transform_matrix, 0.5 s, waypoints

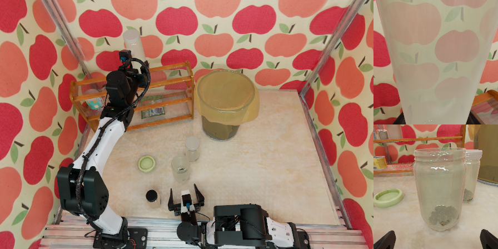R 173 69 59, 98 21 -4, 21 -98 -2, 95. L 535 235 398, 99 -14 3, -14 -99 -1, 54. Camera -97 33 919, 57 3 -82, 2 -100 -2
right matrix: 0.041 0.209 0.977 0.173 -0.014 -0.978 0.210 0.069 0.999 -0.022 -0.037 0.059; gripper: 0.095
left matrix: -0.034 -0.140 0.990 0.535 -0.003 -0.990 -0.140 0.235 0.999 -0.007 0.033 0.398; gripper: 0.054

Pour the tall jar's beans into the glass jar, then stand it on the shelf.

right matrix: 0.034 0.179 0.983 0.176 0.000 -0.984 0.180 0.068 0.999 -0.006 -0.033 0.060; gripper: 0.096
left matrix: 0.012 -0.134 0.991 0.537 -0.002 -0.991 -0.134 0.236 1.000 0.000 -0.012 0.384; gripper: 0.037
